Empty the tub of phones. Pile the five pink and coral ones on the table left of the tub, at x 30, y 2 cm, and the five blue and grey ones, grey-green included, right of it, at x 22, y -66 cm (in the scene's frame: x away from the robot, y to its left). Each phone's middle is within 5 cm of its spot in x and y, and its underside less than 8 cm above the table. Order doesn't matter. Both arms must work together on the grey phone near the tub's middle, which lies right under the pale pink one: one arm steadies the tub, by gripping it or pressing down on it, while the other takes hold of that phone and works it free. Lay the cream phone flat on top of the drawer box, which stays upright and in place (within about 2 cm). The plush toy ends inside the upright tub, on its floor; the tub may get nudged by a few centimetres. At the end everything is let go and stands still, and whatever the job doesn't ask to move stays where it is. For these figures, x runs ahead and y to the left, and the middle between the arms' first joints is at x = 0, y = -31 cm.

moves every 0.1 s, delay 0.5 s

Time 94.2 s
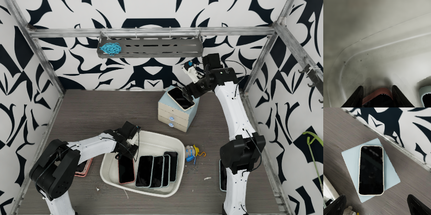C552 R534662399470580552581492558089 L461726353507596529589507454045

L484500495497500505500
L484500494498500505500
L484500495498500505500
L484500494497500505500
L484500494497500505500
L484500494497500505500
L484500495498500505500
L484500495498500505500
L485501494498500504500
L486501494497500504500
L487501494497500504500
L487501494497500504500
L487501494497500504500
L487501494497500504500
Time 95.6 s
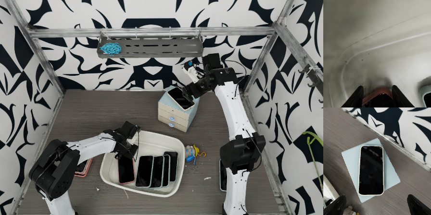C552 R534662399470580552581492558089 L461726353507596529589507454045

L487501494497500504500
L487501494497500504500
L489502494498500504500
L492502495498500503500
L495503495
L496503496
L496503496
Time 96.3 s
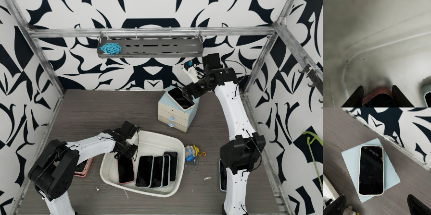C552 R534662399470580552581492558089 L459725353506596528589508454045

R497498497500501500500 L496496496
R495495494500502499500 L497490496
R489497486499505499500 L495476495498499499500
R482496478499507499500 L495462496499497495500
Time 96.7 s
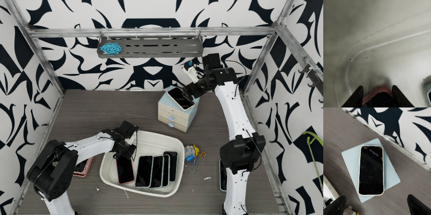C552 R534662399470580552581492558089 L458725352505596528589508454045

R481494476500507500500 L497456499500497492500
R482488477503509500500 L500450502502496487500
R484487479504511501500 L504449503502495482500
R483492478504512500500 L503449502502494479500
R479499477503512500500 L500449500502493477500
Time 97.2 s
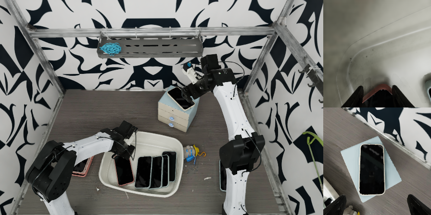C552 R531666396473583549582493557089 L454723349501597523589509455045

R478503476503514500500 L499449499502493475500
R482502479503513501500 L502455500502494476500
R483503480503514501500 L502464501503496478500
R484504480504515501500 L502474501503497479500
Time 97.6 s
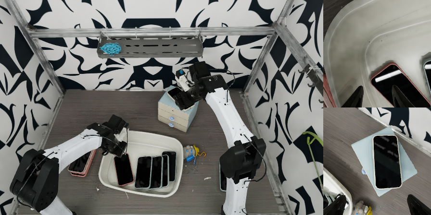C552 R525667388477584548585493553089 L448712347505598521592504461045

R485504481504514501500 L502480502504499482500
R483506479503514501500 L501492500504499482500
R483506480504515501500 L500501500504499481500
R485505481504515501500 L501505503505499482500
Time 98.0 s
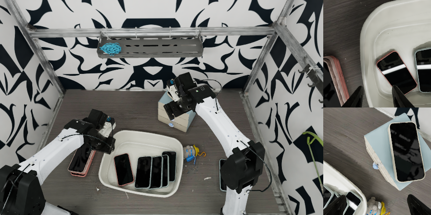C552 R516674378484587547589492545089 L440700344518596519595488473045

R484506479503515501500 L508503511508500484500
R484507479503515501500 L515501518511501485500
R486506481503515501500 L517499521512502487500
R485511479502515500500 L518499524512502489500
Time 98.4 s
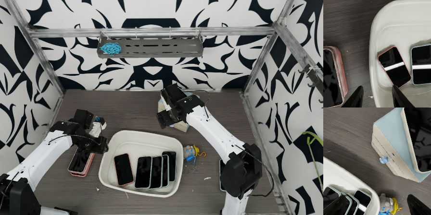C552 R509680370491588547592490537089 L434700339527595516595476481045

R485515478501515499500 L520499526512502491500
R487519480500514498500 L520500526512502492500
R487525477498514497500 L521503525510502492500
R488527475498515496500 L523505524509501492500
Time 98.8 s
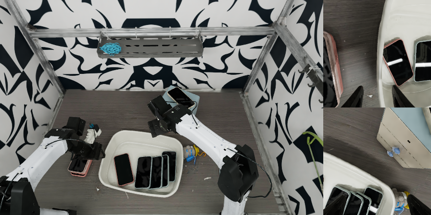C552 R502685362496588547595489528089 L432706336534593514593468485045

R490524476498514496500 L524503524509502492500
R489524474498515495500 L523502523509501492500
R489524475498515495500 L522501524509501492500
R490519478499514496500 L521500523508501493500
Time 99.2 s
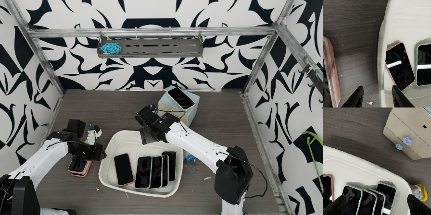C552 R494690355499588548598491519089 L433709338536592517593467484045

R489517478500514497500 L520497521508501493500
R491514481501513497500 L518493519508501493500
R491513483501512497500 L517491518508501493500
R497508489501509496500 L516491517508501493500
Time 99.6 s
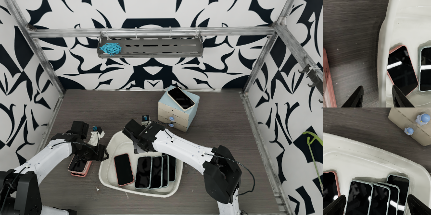C552 R488699346506590544599488509089 L435713340536592518593466484045

R500507492501508496500 L516491517508501493500
R502506495502507496500 L516491517508501493500
R502507494502506496500 L516491517507501493500
R501507494502505496500 L516490517507501493500
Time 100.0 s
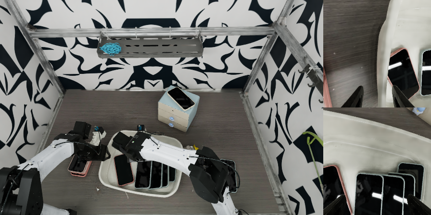C552 R482706339511590541599488500089 L436715341536591518593466484045

R502506495502504496500 L516491516507501493500
R503502497502503496500 L516490516507501493500
R504502499502503496500 L516490516507501493500
R505503500502502496500 L516491516507502493500
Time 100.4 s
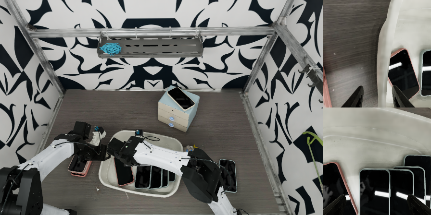C552 R480709337514591540599487495089 L436715341536591518593466484045

R504505500502502496500 L516491516507502493500
R504505500502501496500 L516491516507501493500
R504504500502501497500 L516491516507501493460
R505502500502501497500 L516490516507501493460
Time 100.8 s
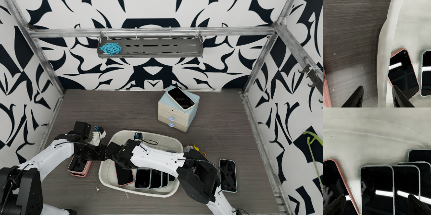C552 R479712335515591539599487493089 L436715341536591518593466484045

R506502500502501496500 L516491516507502493476
R506501500502501496500 L512492517508502496492
R507501500502501496500 L512492517508502496492
R507501500502501496500 L512492517508502496492
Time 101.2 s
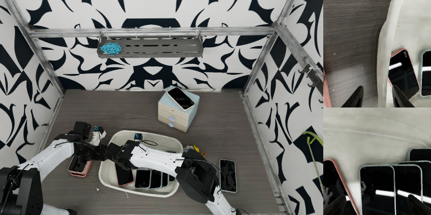C552 R479713335515591539599487492089 L436715341536591518593466484025

R507501500502501496500 L512492517508501496493
R507501499502501495500 L512492517508501496493
R507501499502501495500 L512492517508502496492
R507502499501500496500 L512492517508502496493
R507502499501500496500 L512492517508502496492
R507502499501500496500 L512492517508501496492
R506500500501500496500 L512492517508501496492
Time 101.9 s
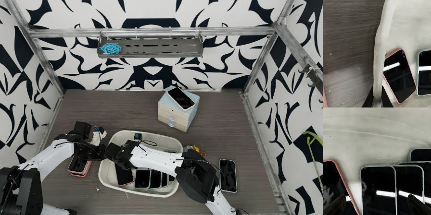C552 R478713335515591539599488491089 L437714341539590518592464484008

R505500500501500496500 L511492517508501496492
R505500500501500497500 L511492517508501496492
R505500500501500497500 L511492517508501496492
R505500500501500497500 L511492517508502496492
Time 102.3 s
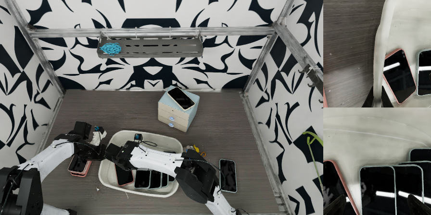C552 R479713335516590540599487491089 L437714341539590518592464484008

R505500500501500497500 L511492517508501496492
R505500500501500497500 L511492517508501496492
R505500500501500497500 L511492517508501496492
R505500499500500497500 L511492517508502496492
R504500499 L511492517508502496492
R502500499 L511492517508502496492
R502501499 L511492517508501496492
R502501499 L511492517508501496492
R502501499 L510492517508501496492
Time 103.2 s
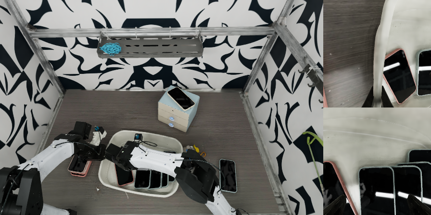C552 R479713335516590541599486491089 L437714341539590518592464484008

R502500499 L510492516508502496492
R502500499 L510492516508502496492
R502500499 L509492516507501496492
L509492516507501496492
L510492516508501496492
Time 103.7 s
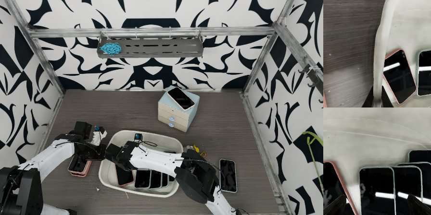C552 R479713335516590541599486491089 L437714341538590518592464484008

R501504498499500498500 L510492516508501496492
R501508498499500497500 L509492516508502496492
R501511497499500496500 L509492516508502496492
R500511497499500497500 L510492516507502496492
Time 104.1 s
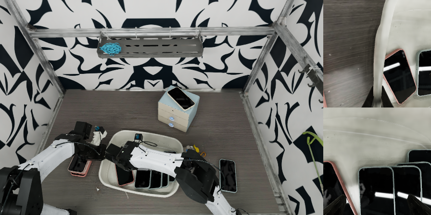C552 R479713335517590541598485491089 L437714341538590518592464484008

R500510497499500497500 L510492516507501496493
R500509498499500497500 L509492516507501496492
R500510498499500497500 L509492516507501496493
R501510499499500497500 L509492516508502496492
R500505499 L509492516508502496492
R500504500499500499500 L510492516507501496492
